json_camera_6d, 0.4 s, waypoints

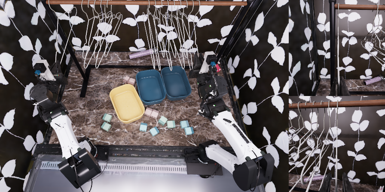R 237 -173 736, -12 -94 31, 99 -11 7, 19. L -385 -143 736, 1 -94 33, 100 0 -1, 4. Camera 961, 0 -49 -87
{"right": {"position": [0.237, -0.173, 0.736], "rotation": [0.032, -0.314, -0.949, 0.992, -0.106, 0.068], "gripper": 0.019}, "left": {"position": [-0.385, -0.143, 0.736], "rotation": [-0.013, -0.328, -0.945, 1.000, 0.003, -0.015], "gripper": 0.004}}

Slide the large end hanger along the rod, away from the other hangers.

{"right": {"position": [0.237, -0.173, 0.736], "rotation": [0.030, -0.314, -0.949, 0.991, -0.115, 0.069], "gripper": 0.019}, "left": {"position": [-0.385, -0.140, 0.738], "rotation": [-0.015, -0.321, -0.947, 1.000, 0.009, -0.019], "gripper": 0.000}}
